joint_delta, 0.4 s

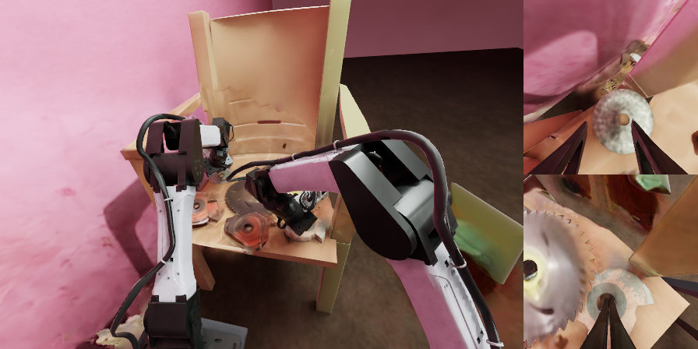R joints 50 127 93 -60 32 96, 329 21 -60, 37 -37 -85, -71 -70 0, 0. L joints 10 136 106 -34 -22 -38, 534 385 -63, 34 44 -83, 79 -61 0, 56. Camera -80 5 462, 74 23 -63, 21 -97 -11

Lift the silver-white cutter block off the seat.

R542470453475445535500 L500500500500500500499
